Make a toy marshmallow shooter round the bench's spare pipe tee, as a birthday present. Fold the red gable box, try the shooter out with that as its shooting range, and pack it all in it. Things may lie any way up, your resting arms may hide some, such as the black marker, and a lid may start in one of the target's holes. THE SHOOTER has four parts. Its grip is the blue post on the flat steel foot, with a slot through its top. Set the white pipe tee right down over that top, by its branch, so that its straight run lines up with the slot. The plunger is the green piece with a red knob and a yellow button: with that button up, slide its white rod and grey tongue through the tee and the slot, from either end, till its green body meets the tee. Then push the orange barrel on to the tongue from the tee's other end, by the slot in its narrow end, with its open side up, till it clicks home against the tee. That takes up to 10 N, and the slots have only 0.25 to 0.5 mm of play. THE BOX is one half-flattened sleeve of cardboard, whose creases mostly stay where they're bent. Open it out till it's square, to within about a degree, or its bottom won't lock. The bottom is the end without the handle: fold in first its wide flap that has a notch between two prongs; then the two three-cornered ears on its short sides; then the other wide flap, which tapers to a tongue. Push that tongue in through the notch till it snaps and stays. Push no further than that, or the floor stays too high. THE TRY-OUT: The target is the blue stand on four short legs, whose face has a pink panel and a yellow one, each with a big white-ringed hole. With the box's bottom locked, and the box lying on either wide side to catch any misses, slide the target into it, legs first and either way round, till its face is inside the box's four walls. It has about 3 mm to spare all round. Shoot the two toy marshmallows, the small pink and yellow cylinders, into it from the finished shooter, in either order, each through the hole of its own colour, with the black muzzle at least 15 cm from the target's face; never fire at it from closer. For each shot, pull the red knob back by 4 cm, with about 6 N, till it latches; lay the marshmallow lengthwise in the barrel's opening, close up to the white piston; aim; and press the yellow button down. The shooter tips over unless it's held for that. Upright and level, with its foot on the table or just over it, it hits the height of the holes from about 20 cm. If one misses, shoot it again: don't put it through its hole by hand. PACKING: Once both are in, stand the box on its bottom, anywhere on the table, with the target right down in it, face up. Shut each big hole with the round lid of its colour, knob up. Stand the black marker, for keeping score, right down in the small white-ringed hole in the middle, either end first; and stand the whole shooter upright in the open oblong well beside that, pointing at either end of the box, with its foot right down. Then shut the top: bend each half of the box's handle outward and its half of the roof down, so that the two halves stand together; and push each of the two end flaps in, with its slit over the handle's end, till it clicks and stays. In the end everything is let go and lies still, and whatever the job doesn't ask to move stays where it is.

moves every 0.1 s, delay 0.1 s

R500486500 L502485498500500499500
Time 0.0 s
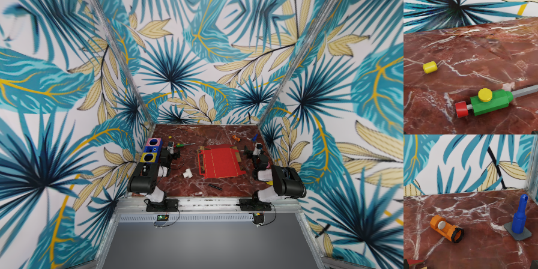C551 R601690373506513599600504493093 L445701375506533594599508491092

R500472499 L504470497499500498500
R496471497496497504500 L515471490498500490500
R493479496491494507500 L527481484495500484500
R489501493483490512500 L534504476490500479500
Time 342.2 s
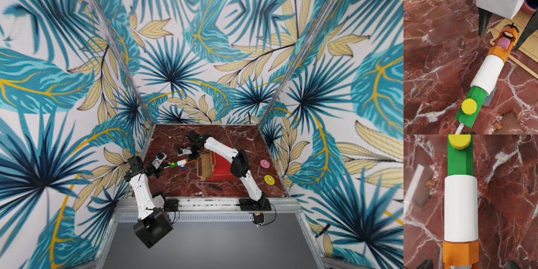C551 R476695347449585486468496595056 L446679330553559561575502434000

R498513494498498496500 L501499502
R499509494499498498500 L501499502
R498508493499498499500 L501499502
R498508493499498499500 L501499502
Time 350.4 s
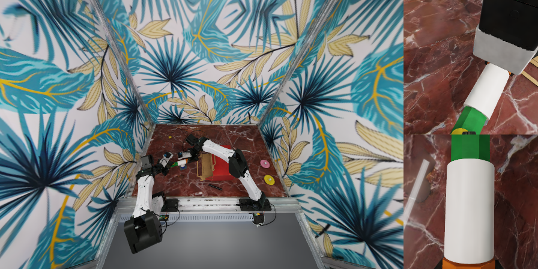C551 R476703345452586484468500595033 L453690337556557560574497433000

R502498501 L497498505503499502500
R502498501 L497497505503499503500
R502498501 L497497505503499503500
R502498501 L497497505503499503500
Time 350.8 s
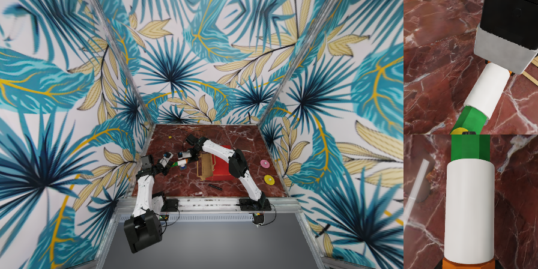C551 R476703345452586484468500595033 L453690337557557559574496433000

R502498501 L497497505503499503500
R502498501 L497496505503499503500
R501498501 L496496505503499502500
R501498501 L496497504503499502500
R501498501 L497496504503499502500
R501498501 L498496504503499502500
R501498501 L497496504503499503500
R501498501 L497496505503499503500
R501498501 L496496505503499503500
R500498501 L496496505503499503500
R500498501 L496496505503499502500
R500498501 L496496505503499502500
R500498501 L497496505503499503500
R500498501 L497496504503499503500
R500498501 L497496505503499502500
R500498501 L496496505503499502500
R500498501 L496496505503499503500
R500498501 L497496505503499502500
R500498501 L497496505503499502500
R500498501 L496496505503499503500
R500498501 L497496505503499502500
R499498501 L496501505503499502500
R499498501 L496505505503499502500
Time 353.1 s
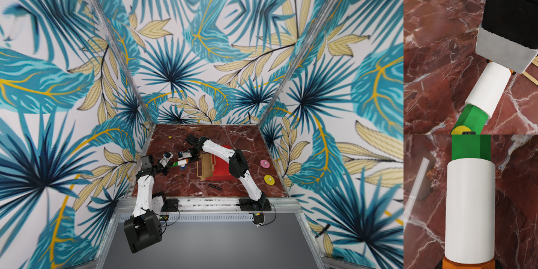C551 R476703345453587484469500595033 L453690337556557559574497433000

R499498501 L496508505502499502500
R499498501 L497508505503499502500
R499498501 L496505506503499503500
L496505506503499502500
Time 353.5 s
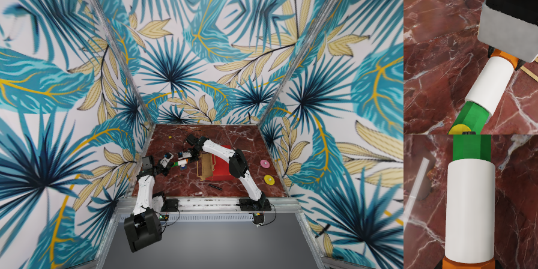C551 R476703345453587484469500595033 L453693337557557559574497433000

L496508505502498502500
R498499501 L496509504
L497508503
L496504503
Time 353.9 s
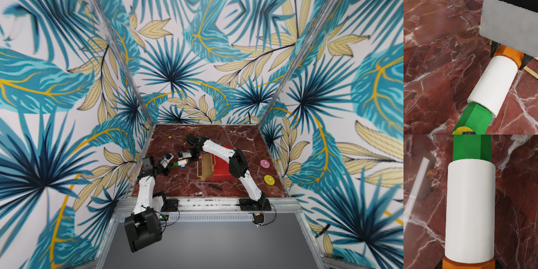C551 R477703345454587484469500595033 L453694338557556561574499433000

L496503503
L496503502
L496503502
L496503502
